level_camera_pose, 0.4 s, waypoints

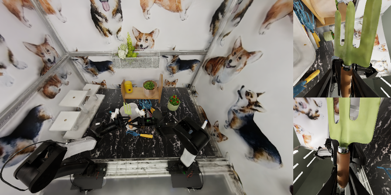R -104 596 276, -99 -3 -14, -5 98 19, 23. L -120 597 309, 89 0 45, 8 -98 -16, 43. Camera 790, 0 76 65, 100 0 0
R474649319401497486495598519023 L470649327589500545508402484043

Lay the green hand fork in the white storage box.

R474649319401497485494598519000 L472647329589498546508402480037
